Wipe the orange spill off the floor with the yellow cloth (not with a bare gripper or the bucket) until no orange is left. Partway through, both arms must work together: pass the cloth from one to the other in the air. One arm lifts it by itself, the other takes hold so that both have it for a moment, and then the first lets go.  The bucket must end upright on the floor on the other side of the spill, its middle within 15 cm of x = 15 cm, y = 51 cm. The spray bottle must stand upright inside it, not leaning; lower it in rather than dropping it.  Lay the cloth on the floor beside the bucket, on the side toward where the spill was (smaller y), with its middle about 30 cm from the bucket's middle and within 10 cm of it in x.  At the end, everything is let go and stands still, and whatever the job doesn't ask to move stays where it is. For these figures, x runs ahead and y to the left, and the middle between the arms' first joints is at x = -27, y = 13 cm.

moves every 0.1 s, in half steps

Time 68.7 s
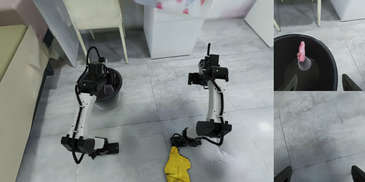C558 R589676374506588547599500487093 L456665380516563576599490488071

L643582410455518476500
L638576415461516477500
L633582413463514477500
L627588406464514479500
L620590399461510489500
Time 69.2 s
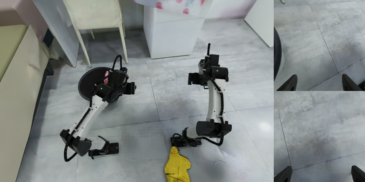C558 R589676374506588547599500487093 L489676364539572557592471473071

L612580398462506497500
L601580394461502503500
L587598390456498512500
L574606385455496516500
L565612377455498520500
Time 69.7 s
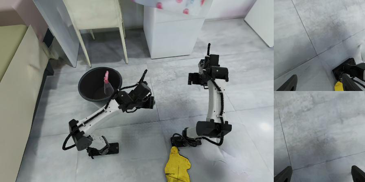C558 R589676374506588547599500487093 L514686345548579539587462470071

L555614372457498523500
L548618367456498526500
L539618360458498529500
L531614357462498531500
L520608349469496538500
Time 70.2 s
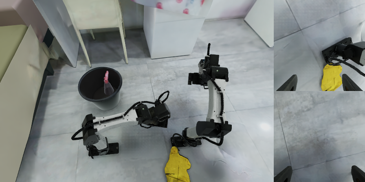C558 R589676374506588547599500487093 L533703315543589515589462474071

L512602346474492543500
L503592343480490548500
L492576348486486549500
L479570354491486549500
L470570359495486552500
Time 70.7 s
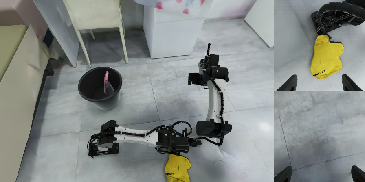C558 R589676374506588547599500487093 L544717280528596501593473476071

L463572370497486554500
L460570378499486556500
L451556415501488551500
L443542446502490547500
L433528487505492539500
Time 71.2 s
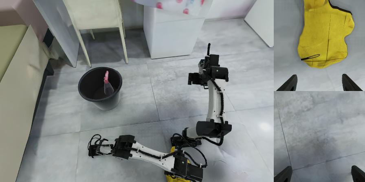C558 R589676374506588547599500487093 L549726256513599497597486480071

L435518505506494533500
L436516514506496531500
L439516516506498529500
L441516516506498529500
L441516516506500529500
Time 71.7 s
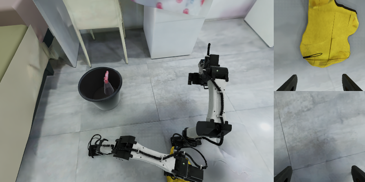C558 R589676374506588547599500487093 L547727256510599498598490482071

L446514515507500527500
L454514512505500523500
L462512511506500519500
L473508508504500513500
L481506506503500508500
